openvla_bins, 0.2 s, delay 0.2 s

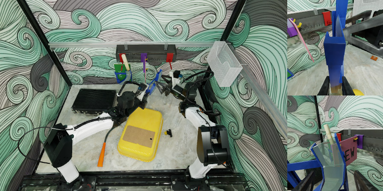R 93 -90 801, -79 -55 28, 60 -57 56, 63. L 17 -14 810, 57 -51 65, 79 55 -27, 18. Camera 908, 0 -64 -77

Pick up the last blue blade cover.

128 128 128 128 128 128 167 128 128 128 128 128 128 0
